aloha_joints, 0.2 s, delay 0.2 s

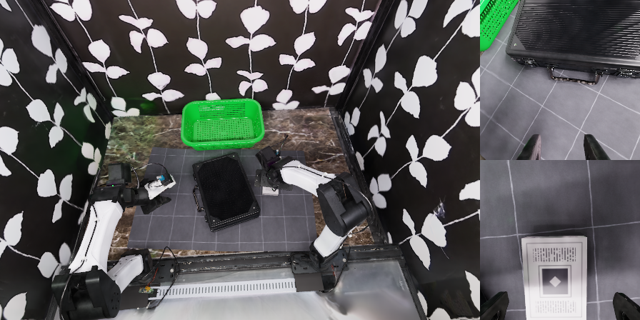R joints 29 94 56 -36 11 37, 307 -175 50, 32 -5 -95, -18 -98 -1, 93. L joints 1 58 46 -54 33 65, 228 227 153, 36 -53 -77, -90 -43 -12, 40. Camera -167 -14 979, 54 -3 -84, -6 -100 0
[0.016, 1.014, 0.795, -0.937, 0.575, 1.127, 0.42, 0.502, 1.641, 0.973, -0.632, 0.197, 0.649, 1.00]

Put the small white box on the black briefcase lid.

[0.018, 1.016, 0.798, -0.934, 0.584, 1.129, 0.43, 0.487, 1.712, 0.938, -0.498, 0.163, 0.614, 1.00]
